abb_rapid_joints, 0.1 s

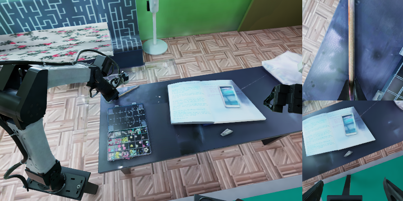R joints -13 78 100 -85 -6 -11, 279 -357 316, 46 0 -89, 0 -100 0, 92. L joints -9 114 73 -33 12 31, 406 212 19, 22 -24 -95, -67 -74 3, 8. Camera -3 -44 674, 54 10 -84, 18 -98 0
T_ROB_R: MoveAbsJ [-13.2,78.3,99.9,-84.8,-5.7,-11.3], vmax, fine, tool0;
T_ROB_R: g_MoveTo 91.8;
T_ROB_L: MoveAbsJ [-9.1,114.4,73.0,-33.5,12.1,31.1], vmax, fine, tool0;
T_ROB_L: g_MoveTo 7.5;

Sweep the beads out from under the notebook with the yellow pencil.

T_ROB_L: MoveAbsJ [-12.7,117.9,82.3,-37.2,12.1,31.5], vmax, fine, tool0;
T_ROB_L: g_MoveTo 0.0;
